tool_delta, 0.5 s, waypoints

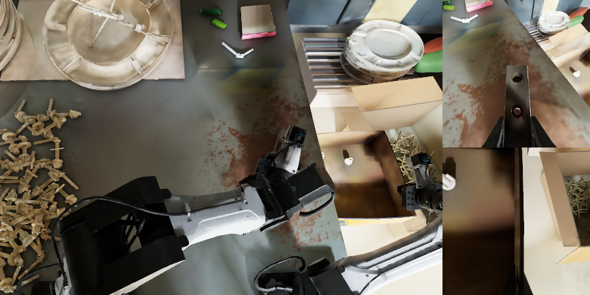R 601 792 262, -1 87 49, 99 -4 10, 3. L 190 617 273, 25 58 77, 95 2 -32, 29. Camera 717, 8 90 43, 100 -9 0

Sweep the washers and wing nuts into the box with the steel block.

R500500500500500500497 L482443477515499495489
